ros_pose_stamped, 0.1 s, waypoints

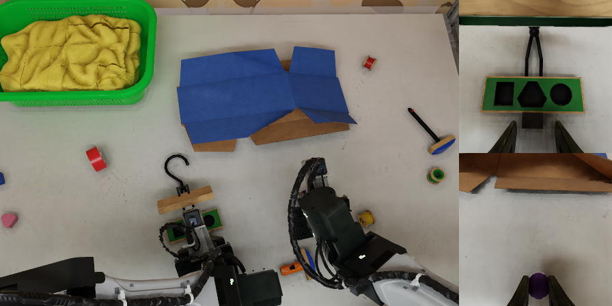R 260 -173 45, 70 15 -70, 21 -98 0, 21. L 175 35 22, 66 21 -72, 31 -95 0, 40. Camera 14 -27 834, 40 1 -92, 0 -100 -1
right_pose: {position: {x: 0.2600, y: -0.1731, z: 0.0449}, orientation: {x: -0.917, y: -0.097, z: -0.386, w: 0.039}}
right_gripper: {position: 0.0211}
left_pose: {position: {x: 0.1747, y: 0.0354, z: 0.0215}, orientation: {x: -0.915, y: -0.145, z: -0.372, w: 0.056}}
left_gripper: {position: 0.0404}

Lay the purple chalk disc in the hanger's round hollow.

right_pose: {position: {x: 0.2588, y: -0.1702, z: 0.0452}, orientation: {x: -0.915, y: -0.094, z: -0.389, w: 0.042}}
right_gripper: {position: 0.0000}
left_pose: {position: {x: 0.1463, y: 0.0633, z: 0.0580}, orientation: {x: -0.913, y: -0.137, z: -0.379, w: 0.054}}
left_gripper: {position: 0.0409}
